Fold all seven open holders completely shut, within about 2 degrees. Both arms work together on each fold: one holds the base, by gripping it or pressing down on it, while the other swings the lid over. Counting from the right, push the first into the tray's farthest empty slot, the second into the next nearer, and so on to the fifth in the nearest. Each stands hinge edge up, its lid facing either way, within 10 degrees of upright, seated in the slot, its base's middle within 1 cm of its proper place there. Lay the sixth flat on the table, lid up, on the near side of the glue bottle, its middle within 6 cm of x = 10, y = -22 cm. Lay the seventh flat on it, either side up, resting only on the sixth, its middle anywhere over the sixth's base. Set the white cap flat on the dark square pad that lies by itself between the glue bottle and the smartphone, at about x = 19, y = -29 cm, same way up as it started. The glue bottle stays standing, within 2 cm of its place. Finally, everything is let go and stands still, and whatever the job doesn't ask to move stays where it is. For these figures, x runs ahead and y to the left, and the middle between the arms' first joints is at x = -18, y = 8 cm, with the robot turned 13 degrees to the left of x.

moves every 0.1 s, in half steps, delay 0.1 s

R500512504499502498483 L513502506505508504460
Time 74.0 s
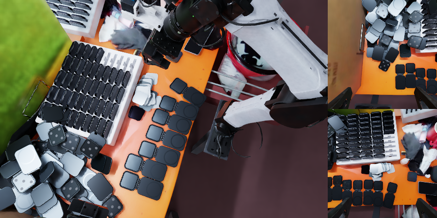C573 R495618325454586522538497592095 L456620222459590515536501593094

R502522511499504498483 L526504514508516509460
R509548513497506492490 L542516532513532513460
R516564518496508491500 L551518550519546519460
R523578521494510487500 L556532569523556521460
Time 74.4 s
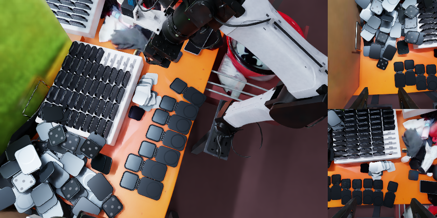C573 R495624326458589520539498592078 L461624223460589521544499590036

R527582523496512486500 L555542581523564521474
R528584525496512486500 L554546594526568521491
R530588524497512485500 L551546598526570521500
R531588525497512485500 L553544601529570522500
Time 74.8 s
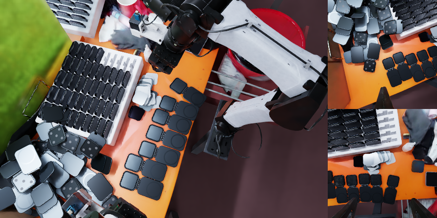C573 R500640328469594516545500589078 L472636232465585539570496572000

R531588525496512483500 L556540602530572524500
R530590528496512483500 L559540602531572523500
R528594529495512482500 L559536602531572523500
R528602529494512480500 L562534603534572523500
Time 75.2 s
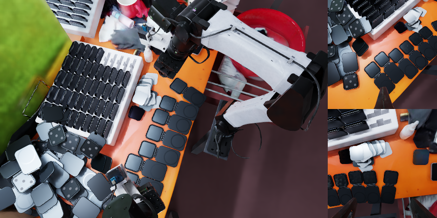C573 R506655331479597513552500586078 L483649243478580556590495542000

R527602530495510482500 L564528604537572524500
R524602530496510483500 L569528603538574523500
R520602527497510485500 L571526602537574521500
R516594521498506489500 L571524602540574522500
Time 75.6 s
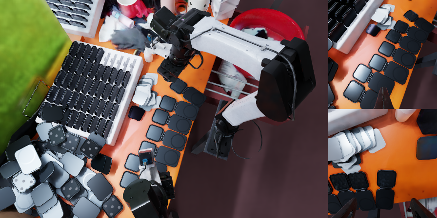C573 R510672334490599508557499582078 L494661255496574567600498508000

R513588513500504493500 L573522603542574521500
R510570505500502496500 L577522600542576521500
R512560500498500494500 L578520599544576520500
R512544497497500495500 L580518598546578520500
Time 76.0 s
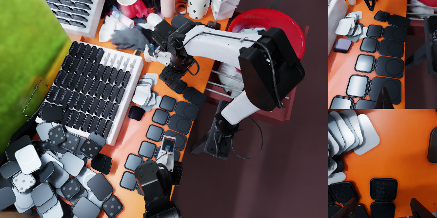C573 R512686335494600506559499581078 L504673267518568571596503473000

R516534492496500493500 L583520596545578518500
R517520489495500492500 L588518610544572517500
R518512488495500492500 L588510629543564515500
R517508489495500492500 L584496653541546512500
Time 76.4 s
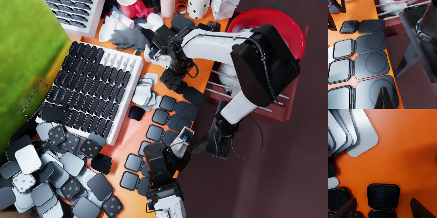C573 R513690334495600505559499581078 L516685279540563566580510441000

R517508489496500493500 L577492660536530508500
R515508490496500493500 L567492647527516504500
R515508490496500493500 L555498633518506502500
R515506490496500493500 L541500607513500501500
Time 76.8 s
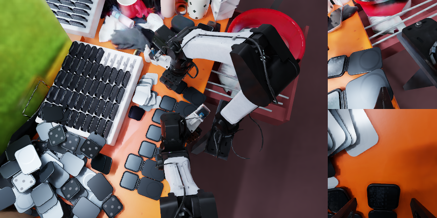C573 R513690334495600505559499581078 L529689302550557566568521430000

R515506490496500493500 L531504589507498500500
R513506491496500493500 L521504565504496500500
R512506492497500495500 L516502551
R510502493 L511502528
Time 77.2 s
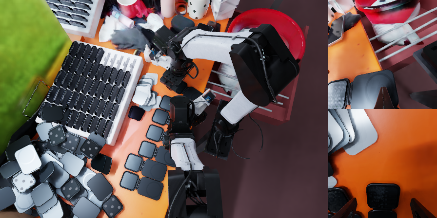C573 R514691334497600504559499581078 L534690316549554568568525431000

R507500496 L508502516
L507502510
L505502508
L505502508
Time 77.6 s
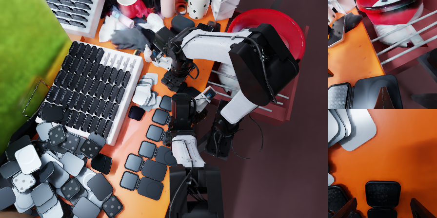C573 R515691333498600503559499580078 L534690317549555568568525431000

L505500508
L503498505
L502498503
hold
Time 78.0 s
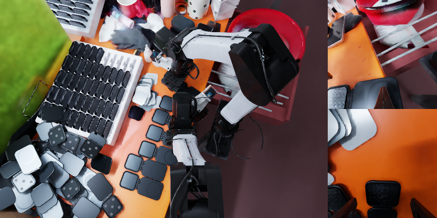C573 R515691333498600503559499581078 L535690318549554568569524431000

hold
R490508507504500502500
R483516511506500506500
R487526509505500504500
R494534502
R499530498499502498500
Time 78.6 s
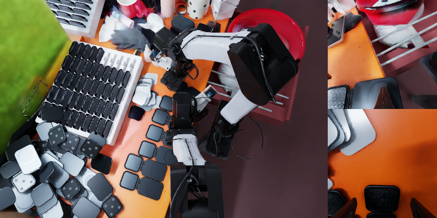C573 R514693334497600504559498581078 L535691318549554568569524431000

R501522497
R499514498
R499510498
R499508498
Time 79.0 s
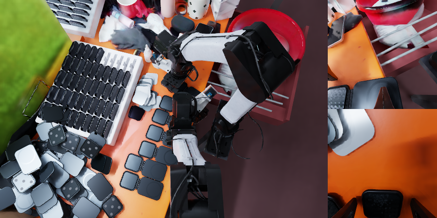C573 R515696333498600504559498581078 L535691318549554568569524431000

R497506499
R497506499500500500491
R499506498499500498491
R499506498499500498479
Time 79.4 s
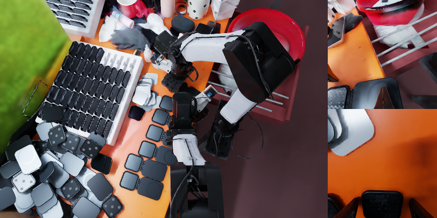C573 R515696334498600504559498581072 L535690318549554568569524432000

R499506498497500499483
R500504496497500499483
R500504496497500499488
R500500496497500499489
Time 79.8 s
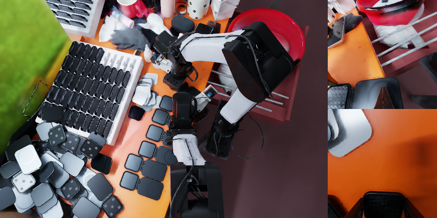C573 R515696334498600505559497581057 L535690318549554568569525432000

R501496494497500499489
R501488494 L500498500
R500480496 L500496500
R501480497497494499490 L501492497
R501480502498490501490 L501488494502502499500
R498480508499484503490 L502490492
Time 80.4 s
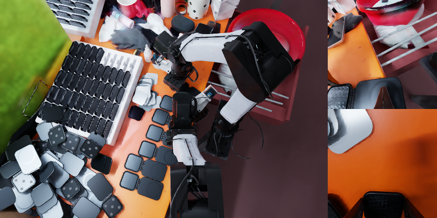C573 R516696333500600504559497581057 L535690318549554568569525432000

R498482511499478503490 L504494488
R494482513502478503490 L504496488
R493484514502480503490 L502500489
R491484515502486503490 L503500491
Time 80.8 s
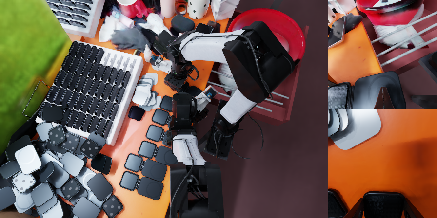C573 R515695333499600503552498585057 L535690318549554569569525432000

R487484520503490505490 L503502491
R488492518503494505490 L503504491
R491500515503496505490 L502506489
R495502510502496503490 L504508488
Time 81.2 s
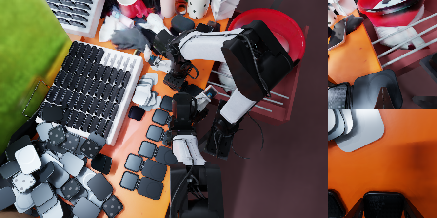C573 R515696334499600503548498587057 L535690319549553569569526432000

R497500507499498503490 L504508488
R500498504 L504508488
R500498504 L503510486
R499498506 L502508489
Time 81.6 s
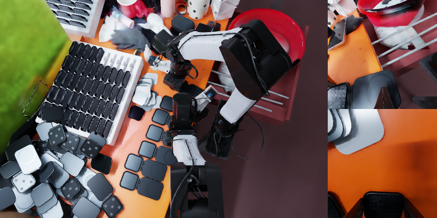C573 R514696335499600503548498588057 L535690318549553569569526432000

R499498506 L503502493
R499498506 L502496499
R499498506 L502496499
R499498506 L502496499
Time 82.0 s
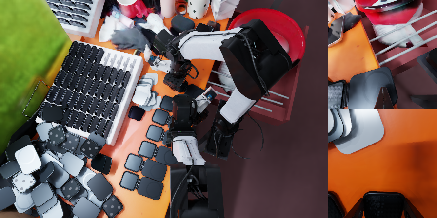C573 R514696335498600503548499588057 L535691317549554569568525431000

R500498504
R499500503
hold
hold
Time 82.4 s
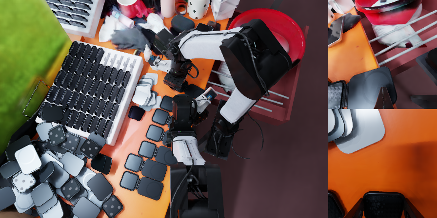C573 R515696334498600502548499588057 L536691317550554568568524431000

L502498499500502500500
L502498496500506500500
L501506494
L499516491
R497500502 L496522491
R497500502503500501490 L493528490
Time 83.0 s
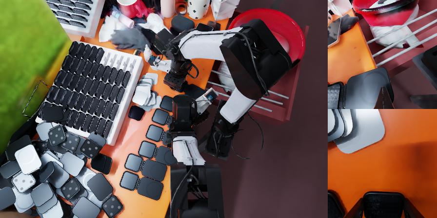C573 R515696334498600502548499588057 L536691316552553567567525430000

R492500505506498506490 L492532488
R488498510509498511490 L493538485
R481492515514498522490 L493540485
R476486518522496534490 L495544484492500503500
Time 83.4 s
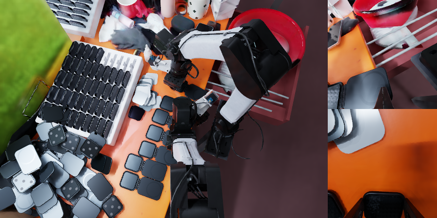C573 R515696335497600503548499588057 L537691316552551569566527430000

R474476519528496546490 L494540487492498503500
R473468520533494555490 L493540485489498502500
R478464517536492560490 L491540487489498502500
R480460513537490562490 L490540488489498502500
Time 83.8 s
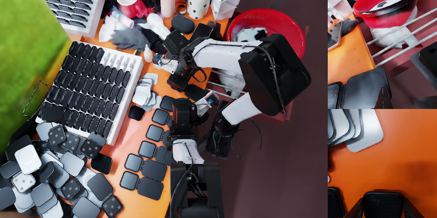C573 R514694335480597513548498587057 L537692316552550569566528430000

R485460507537490562490 L491540487488498500500
R489460502535490558490 L493542485487498501500
R493466497532490553490 L493540485487498501500
R496470493528490546490 L492540484487498501500
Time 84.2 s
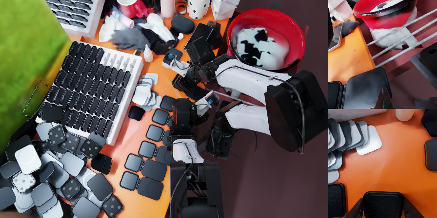C573 R515690335454584528549498587057 L537692316553549570566529430000

R499478491521492536490 L492538484485496503500
R502486489516494528490 L490538485485496503500
R502494489509496518490 L492534484485496503500
R502500489507498510490 L493534485485496503500
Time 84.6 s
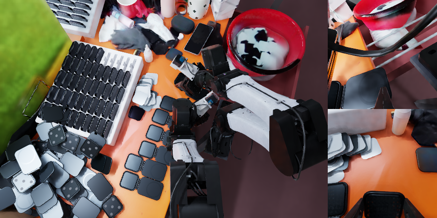C573 R516688335440572536550498587057 L537692316554548570565529430000

R502502489502498503530 L493534485485496503500
R501504490501498502530 L493534485485496503500
R500504493496500498521 L492526488488496500500
R497504495496500493500 L492526488489496502500
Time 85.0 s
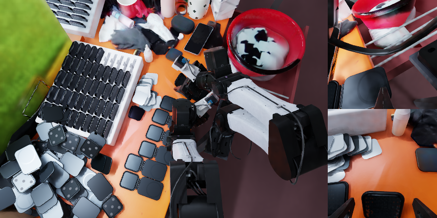C573 R517688334439570537550498587085 L537692316554548569565528429000

R490506499489500483500 L492526488488496503500
R483500506486500475500 L492528488488496503500
R478494517482502464500 L492528488488496503500
R480494520479506456500 L493526490488494503500
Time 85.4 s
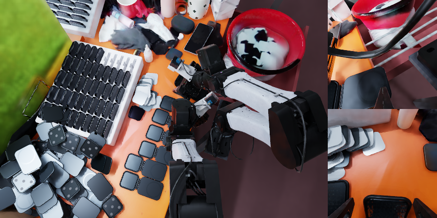C573 R515690334446579530547499588086 L537692316555548569564528429000

R484496515476508451500 L493528490488494503500
R490500511474508448500 L493526490488494503500
R498500504475508450500 L493526490488494503500
R502500499474508452500 L493528490488494503500
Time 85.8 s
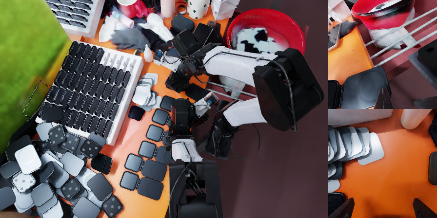C573 R510690338467592519546498589086 L537692316555548569564528429000

R507498493481508463500 L493526490491494504500
R510496489484506472500 L493528490489494505500
R513494487491506482500 L493528490488494503500
R511492488493504490500 L493528490488494503500
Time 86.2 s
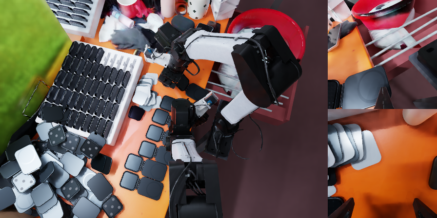C573 R509691339484598511547498588086 L537692316555548569564528429000

R508492490497502495460 L493528490488494503500
R503490491498502497460 L493528490488494503500
R500490493499502498468 L493528490488494503500
R498490494499502498489 L493528490488494503500
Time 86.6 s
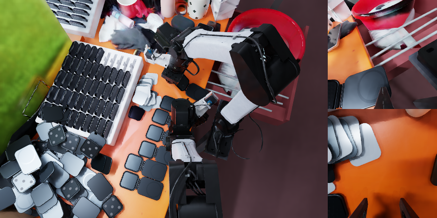C573 R510691339487599509547498588045 L537692316555548569564528429000

R498490497500502500494 L493530490488494503500
R499492498 L493528490488494503500
R500494500 L493528490488494503500
R498494501 L493530490488494503500
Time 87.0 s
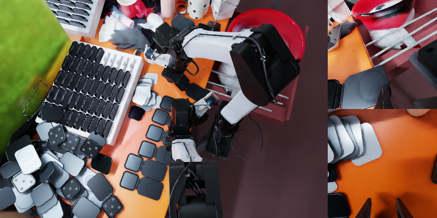C573 R510691338488599508548498588037 L537692316555548569564528429000

R498494501 L493528490489494505500
R498494501 L493528490489494505500
R498496501 L493530490488494503500
L493530490488494503500
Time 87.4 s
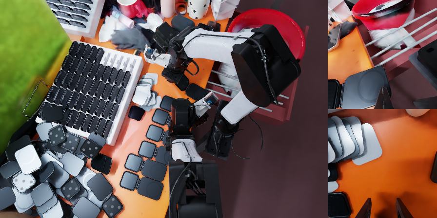C573 R510690338487599509548498588037 L537692316555548569564528429000

L493530490488494503500
L493528490488494503500
L493528490488494503500
R503502498500502500500 L493528490488494503500
R506504498498506501500 L493528490488494503500
R509506496498508501500 L493528490488494503500
R513508494497508499500 L493528490488494503500
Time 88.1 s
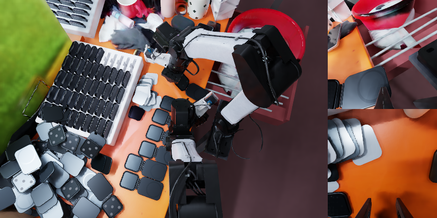C573 R509689338487599510549498587037 L537692316555548569564528429000

R520508490496506498500 L493528490488494503500
R520504487498504497500 L493528490488494503500
R525500484497502495500 L493528490488494503500
R529498482494502494500 L493528490489494505500
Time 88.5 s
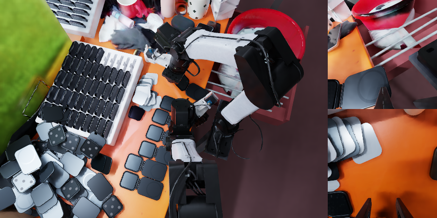C573 R510689337487599510550498587037 L537692316555548569564528429000

R535496480492502491500 L493528490489494505500
R540496477491502489500 L493528490488494503500
R547494470487502484500 L493528490488494503500
R554494465484502479500 L493528490488494503500
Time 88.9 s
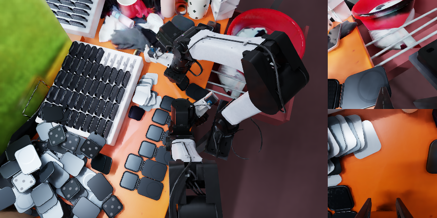C573 R512687337487599511551498586037 L537692316555548569564528429000

R559496462481500474500 L493528490488494503500
R562496460479500471500 L493528490488494503500
R567498459479500468500 L495526489488494503500
R569500460479498468500 L496526491489494505500
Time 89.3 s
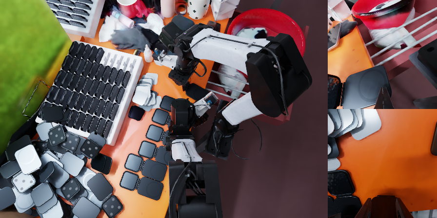C573 R518685332496600504552498586037 L537692316555548569565528429000

R568508461478498466500 L496526491489494505500
R563516464478498466500 L496526491489494505500
R554528472480498470500 L493526490489494505500
R547538477484498475500 L493526490488494503500
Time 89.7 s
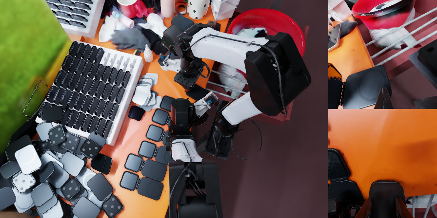C573 R526686328509600497552498586037 L537692316555548569565528429000

R539542482487498480500 L493526490488494503500
R532546484490498485500 L495526492489494502500
R523544488491498489500 L497522492491496504500
R518542491493498493500 L498516494491496504500
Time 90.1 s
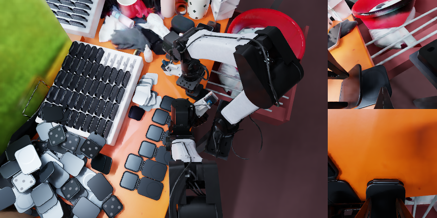C573 R530690326517598493551497586037 L537692316554548569565528429000

R517534489493498493500 L501510494491496504500
R518530488493498493500 L505504497491496504500
R517522486491498494500 L503498498492496503500
R519522485490498492500 L502492499495496503500
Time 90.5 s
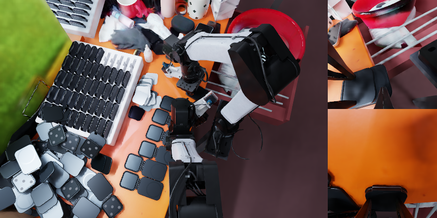C573 R530693326518598492551497586037 L537692316554549568565527429000

R521522484490498492500 L504488500
R521522484490500492500 L506482501499496503500
R521516484490500492500 L506478501
R520512483490500492500 L508474502503498501500
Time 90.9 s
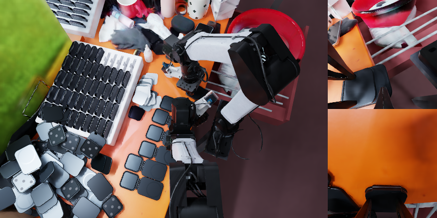C573 R530693326518598492551497586037 L537692316553550568565527429000

R515500486490500492500 L509468503
R510488489490500492500 L509462503507500500500
R500486496490500492540 L510454505509500499500
R489484502491500494540 L514446507512502500500
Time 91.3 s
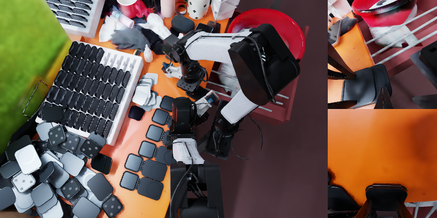C573 R530692326518598492551498586045 L537692316552551568566527430000

R493494500491500494524 L514442507512502500500
R500504493490500492500 L517440508513502499500
R507506486490500492500 L517440508515504497500
R509506487491500494500 L516440511517504496500
